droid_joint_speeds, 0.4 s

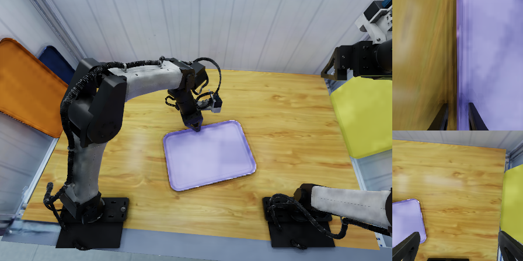R joints -13 78 97 -83 -7 -12, 279 -355 299, 45 1 -89, 1 -100 -1, 94. L joints -39 129 97 -59 23 36, 286 -4 19, -26 -29 -92, -92 -22 33, 24. Camera -33 0 615, 45 0 -89, 0 -100 0

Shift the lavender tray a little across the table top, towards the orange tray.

[0.00, 0.00, 0.00, 0.00, 0.00, 0.00, 0.00, 0.00, -0.01, -0.01, 0.00, 0.00, -0.02, 1.00]
